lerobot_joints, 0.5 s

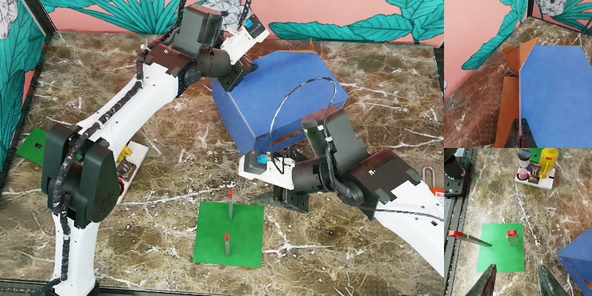R joints 35 79 63 -41 -35 -42, 226 -36 207, 5 73 -69, 100 -7 1, 44. L joints -25 126 111 -26 27 22, 508 -15 191, 41 -69 -59, -86 -52 0, 3. Camera -3 3 873, 41 5 -91, 6 -100 -2
{"right_j1.pos": 34.5, "right_j2.pos": 78.7, "right_j3.pos": 63.2, "right_j4.pos": -41.0, "right_j5.pos": -34.5, "right_j6.pos": -41.5, "right_grip.pos": 45, "left_j1.pos": -25.0, "left_j2.pos": 125.9, "left_j3.pos": 110.7, "left_j4.pos": -26.3, "left_j5.pos": 26.8, "left_j6.pos": 21.8, "left_grip.pos": 3}

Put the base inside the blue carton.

{"right_j1.pos": 36.1, "right_j2.pos": 80.3, "right_j3.pos": 64.7, "right_j4.pos": -42.8, "right_j5.pos": -34.1, "right_j6.pos": -42.5, "right_grip.pos": 45, "left_j1.pos": -25.0, "left_j2.pos": 125.6, "left_j3.pos": 111.3, "left_j4.pos": -24.8, "left_j5.pos": 26.7, "left_j6.pos": 20.7, "left_grip.pos": 0}
